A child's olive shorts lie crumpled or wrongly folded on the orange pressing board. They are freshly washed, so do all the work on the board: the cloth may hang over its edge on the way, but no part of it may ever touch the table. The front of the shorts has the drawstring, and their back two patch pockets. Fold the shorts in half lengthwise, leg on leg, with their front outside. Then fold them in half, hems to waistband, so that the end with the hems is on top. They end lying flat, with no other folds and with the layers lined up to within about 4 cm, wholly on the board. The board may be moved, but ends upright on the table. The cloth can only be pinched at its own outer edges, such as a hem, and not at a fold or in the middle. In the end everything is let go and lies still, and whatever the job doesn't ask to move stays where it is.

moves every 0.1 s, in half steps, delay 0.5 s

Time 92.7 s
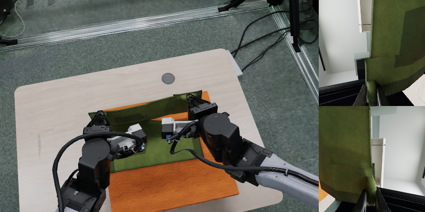C564 R521703358464528589491404526013 L462703346495526596502597474015

hold
hold
hold
R498508500506500501509 L504508491506500499509
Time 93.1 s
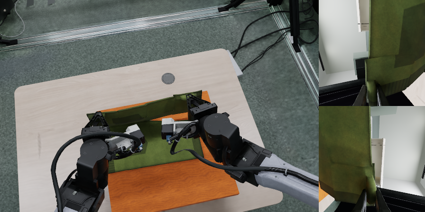C564 R521704358464528589490404526013 L461704346494527596502596474015

R496518499514500503500 L508518483514502501500
R495546495524502503500 L515544462523502505500
R494568490533504501500 L522556446533504509500
R501590478526508494500 L525574436526504512500
R502602466519508488500 L519590441517500516500
R504590454513508489500 L515598452507498516500
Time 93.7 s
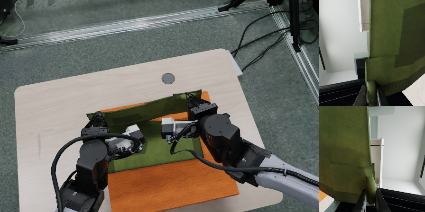C564 R520703358463522590494402521013 L461705346495522597504597478015

R507582450508508490500 L513594460501496515500
R510558447504506491500 L508568475497496512500
R514538448502506492500 L505544487496496509500
R512516456501506496500 L504520493496496507500
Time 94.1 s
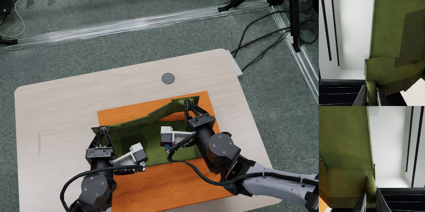C564 R520716355463501593501400501013 L465715335499498600504600502015

R510510463500506498500 L505510495
R508506473500506500500 L505506497
R507502479 L505506497
R505500489 L507504497
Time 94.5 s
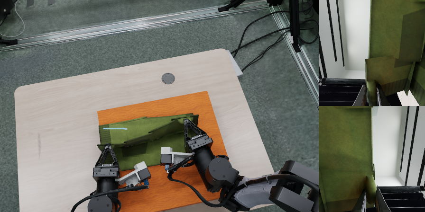C564 R521725346463499593497400497013 L466725332498497600499600503015

R504498493 L507504497
R501496496500504500529 L507504497500500502527
R501496496500502500529 L505502497500500502527
R499496494500502500515 L502502498500500502514
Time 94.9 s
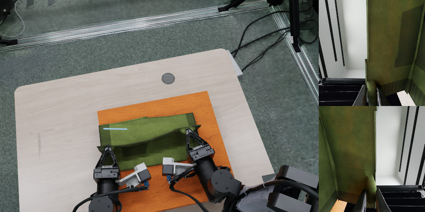C564 R522726342464499593497400497013 L466726331498498600499600502015

R499496494
R499496496
R500496498
R500496500
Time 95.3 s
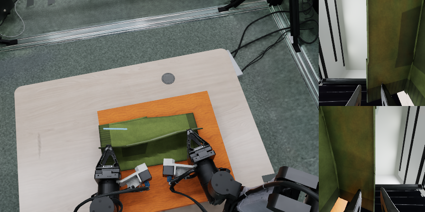C564 R522727342465499594496400497041 L466726331498498600498600502041

R500494500
R500494500
R498494500
R498496500
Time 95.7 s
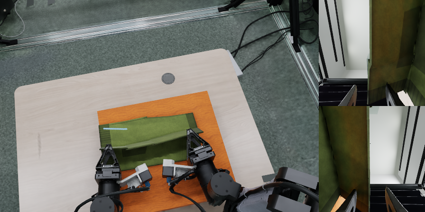C564 R522727341466499594496400498041 L466726331497498600497600502041

hold
hold
R502500480492500500500 L504500480492500498500
R507502459484500498500 L507502459484500496500
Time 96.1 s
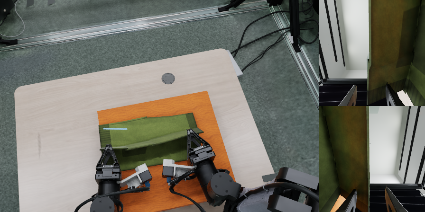C564 R522727341466499594496400497041 L466726331497498600497600502041

R520494418467502503500 L515490415470498487500
R535494391452506504500 L520476386463494475500
R565450441451512518500 L541444427472482441500
R576400509455520537500 L565412494485466411500
R577376558458520542500 L590398545488456391505
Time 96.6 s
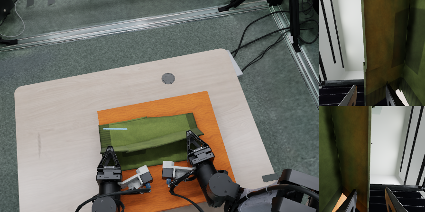C564 R522728338464505593490401502041 L468730328499507600493599493041

R569386569458510534500 L596414554485458386505
R563404565453502528500 L601422560483456385505
R561414559449496527500 L608432559480456387500
R559424548444498541500 L614446558477450392500
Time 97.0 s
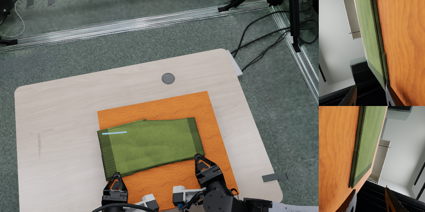C564 R534727326471536589475408529041 L475732314500536593499593464041

R557434539441500552500 L614454556474446398500
R549454527439502562500 L607464551472442406500
R545462518439506570500 L600470547472438414500
R538466513440512577500 L593478543474438422500
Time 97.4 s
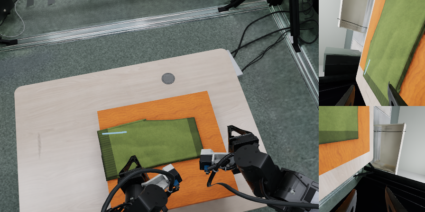C564 R556708340482557580493418557041 L492723323498550586552574458048

R536466512443516579500 L591484543475438429500
R538466515447520580500 L589496541472436434500
R543464520450522579500 L591504543471432438500
R528466523467516564500 L579526540475434447500
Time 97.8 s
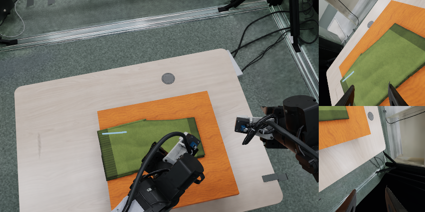C564 R572702344477575562517440578041 L505721330495565576581547465048

R512470527483510547500 L567546538479438454500
R496474520497502530500 L545544527487452464500
R494480517502498519500 L530532521496464470500
R495488513503498515500 L511506513500476480500
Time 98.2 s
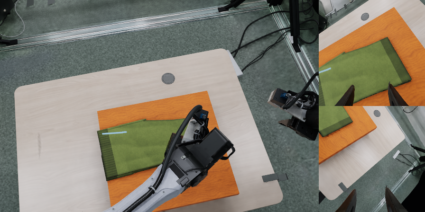C564 R585700344456582536550488586041 L521724337490580559598519490048

R497492514501498513500 L504488511504484484500
R497494514502500511500 L501484513503490488500
R497496512500500508500 L497486512502492492500
R500496510501500506500 L497486512502494492500
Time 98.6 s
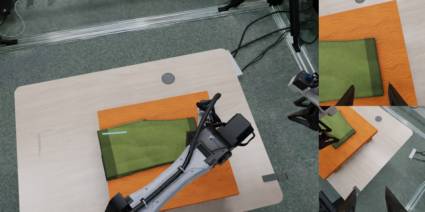C564 R586697345448578534553499585041 L528733339489586549599507508048

R500496508 L495488511503494495500
R499496504 L494492509501494496500
L494492509
L494496507
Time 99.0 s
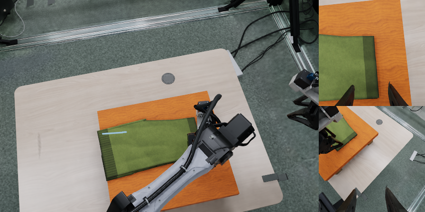C564 R586697346445577534553500585041 L530733339491586549599503513048

L496502501
L498504498
L498504498
L500504498
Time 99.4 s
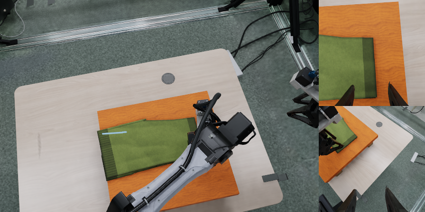C564 R586696347444575534553501585041 L529731340492586550599500515048

L498504498
L500504498
L500504498
L500504498
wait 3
L500508500
L500514500500498498500
L500518500
L496514499499496496500
L498500502502496492500
L498496502502496492500
L496488501504496493500
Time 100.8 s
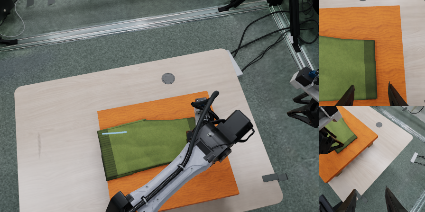C564 R586696347444575534553501585041 L529733341492586550599500516048

L495482505506496491500
L495480503506496493500
L500500500500500500500
hold
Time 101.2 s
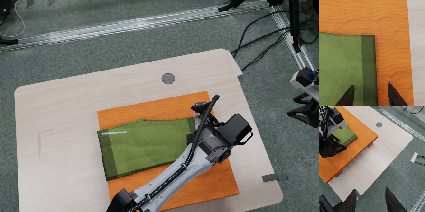C564 R586696347444575534553501585041 L529740340491588547599502517048

hold
hold
L500502502500500500492
L502504502500500498492
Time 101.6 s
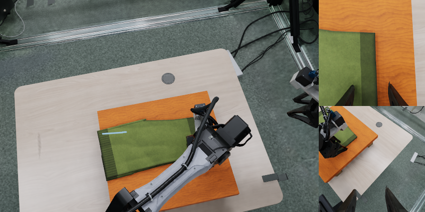C564 R586696347444575534553501585041 L530741341491587548598500517048

L502506500500500498481
L502508500500500498485
L502508500500500498467
L498508498500500500473
L495510495498500502489
L495508495498500502489
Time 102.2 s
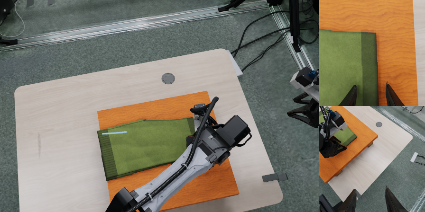C564 R586696347444575534553501585041 L529741341491587548598501518030

L495508495498500502489
L495508495
L497506495
L497506495
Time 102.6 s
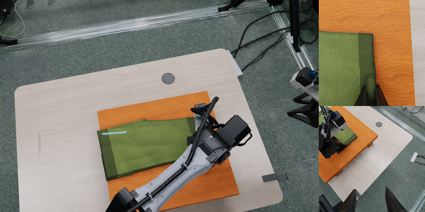C564 R586696347444575534553501585041 L530741341492587549598499518012

L497506495
L497506495
L497506495
L497506495
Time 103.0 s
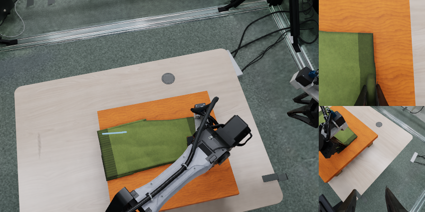C564 R586696347444575534553501585041 L530741341492587549598499518012

L497506495
L511498498499500494490
L524488501502500484490
L559468509506498462490
L591446514508498444490
L592418510510498428490
L588388511514498419490
L530364492512500421490
L481340477513500423490
L436332473512500427490
L419336476512500429490
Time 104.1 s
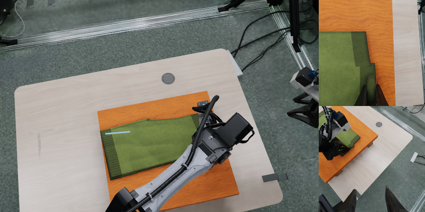C564 R586696347444575534553501585041 L543738346515583554594471518012

L409368469511502435490
L404396462510506439490
L395424456508508444490
L389438455507508448490
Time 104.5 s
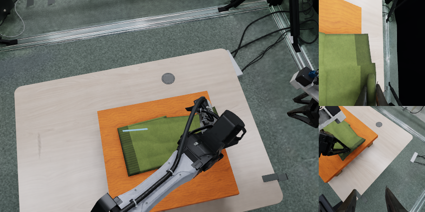C564 R586696347444575534553501585041 L542723345541569560578439516012

L390456453507510452490
L394468454508510455490
L414488456506512464490
L431500460504512472490
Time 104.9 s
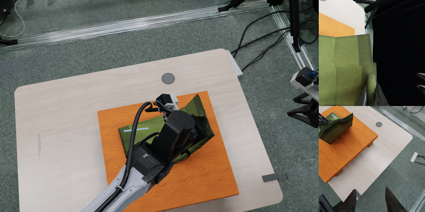C564 R586696347444575534553501585041 L522707342560545567551415512012

L456498466505512479490
L472490471504510482490
L491478477505510489490
L498470483508508492490
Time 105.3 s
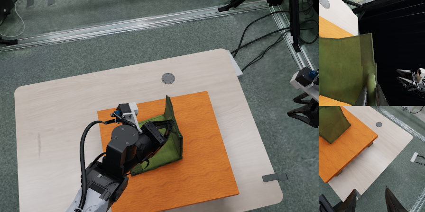C564 R586696347444575534553501585041 L503707338567529569531405509012

L503464488510506494490
L500466490509504496490
L500466492509504496490
L500466492509502496490
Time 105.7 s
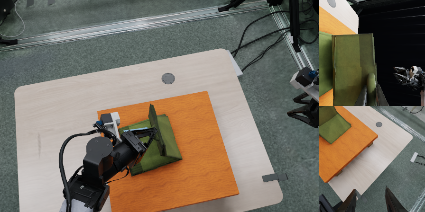C564 R586696347444575534553501585041 L498711336570525567525404510012

L499472494507502495490
L498482498
L500492500
hold
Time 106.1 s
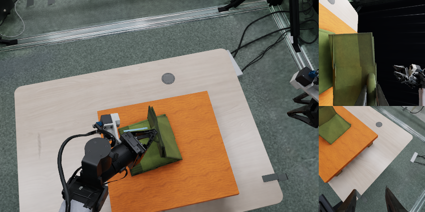C564 R586696347444575534553501585041 L498710335571524566524403509012

hold
hold
hold
hold
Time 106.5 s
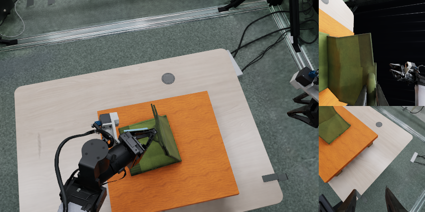C564 R586696347444575534553501585041 L498707334572521566523403506012

L489510495502498502490
L477520493502496502490
L451550481499490504490
L434574473498488508490
L432594473495488511490
L438600476496490516490
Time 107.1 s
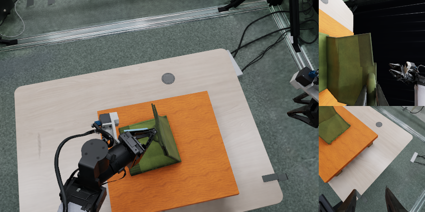C564 R586696347444575534553501585041 L497707334572520567522403506012

L457594480496496520490
L472584486495500521490
L486562491498504518490
L491556494498504516490
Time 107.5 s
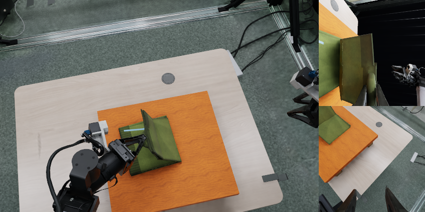C564 R586696347444575534553501585041 L488715331567521571523403508012

L495544495497502512490
L497534495496502509490
L497528497496502507527
L498526498494502507527
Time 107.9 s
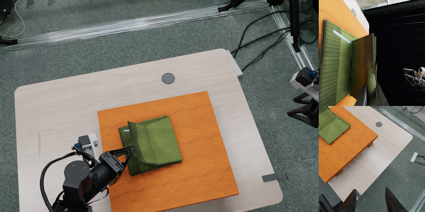C564 R586696347444575534553501585041 L482726329563527573529405510012

L498528498495500505518
L498526498495500505500
L499522496495500505500
L500514498
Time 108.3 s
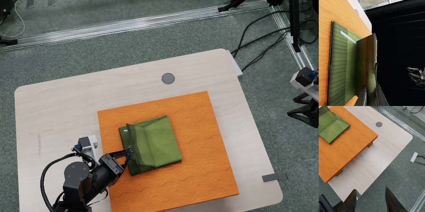C564 R586696347444575534553501585041 L481728328563528573532406509019

L500510498
L500506500
hold
hold
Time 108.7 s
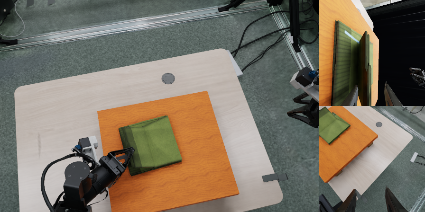C564 R586696347444575534553501585041 L481730328563530572533406510038

hold
hold
L482496496
L463492490
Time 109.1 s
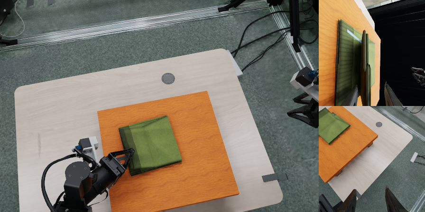C564 R586696347444575534553501585041 L481731328563531571534407511038

L441464481505510515500
L432432473511522533500
L452388487527538553500
L474352506545552565500
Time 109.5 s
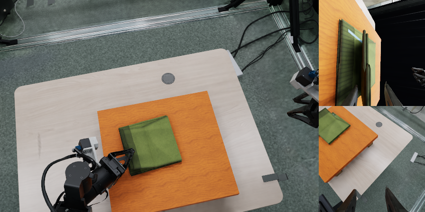C564 R586696347444575534553501585041 L480732328562533571535407512038

L485356511549558575500
L483370513546556580500
L476384515543552583500
L471396518538550586500
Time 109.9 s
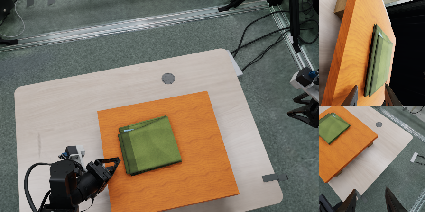C564 R586696347444575534553501585041 L468731321558553562552417523038

L474402517536550588500
L473404519534548587500
L474414517530542576500
L476424517526536567500
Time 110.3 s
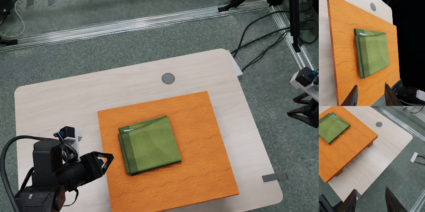C564 R586696347444575534553501585041 L464714320551568552581441497038

L480442514522526550500
L485454513518518537500
L490466508513510523500
L496472507511506513500
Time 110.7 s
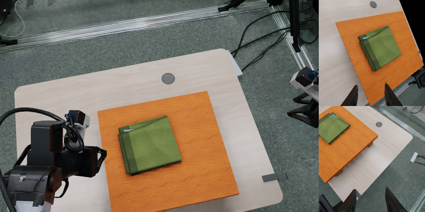C564 R586696347444575534553501585041 L461702320534581548593478471038

L503476507509504506500
L505476507508502502500
L507476506508502500500
L507474506508502500500
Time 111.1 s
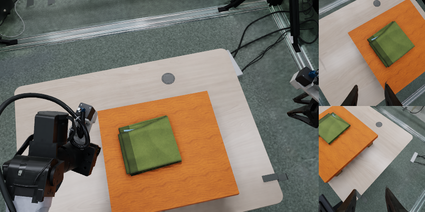C564 R586696347444575534553501585041 L458698321523584549592497462038

L505478503506502499500
L503486503
L502496500
hold
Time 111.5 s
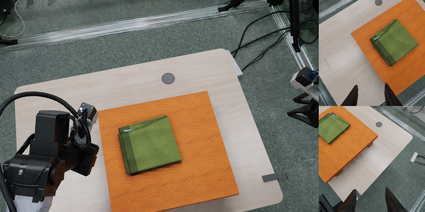C564 R586696347444575534553501585041 L458698321522584550592499461038

hold
hold
hold
hold
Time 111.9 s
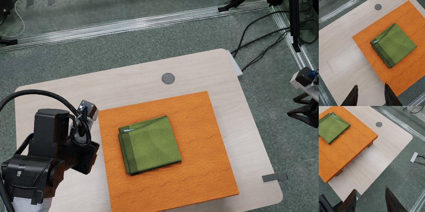C564 R586696347444575534553501585041 L459695322522582552592500460038

hold
hold
hold
hold
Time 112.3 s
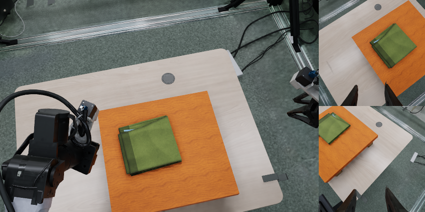C564 R586696347444575534553501585041 L459695322522582552592500460038

hold
hold
hold
hold
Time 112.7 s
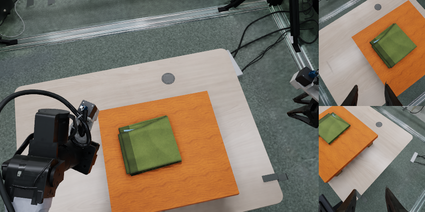C564 R586696347444575534553501585041 L459695322522582552592500460038

done
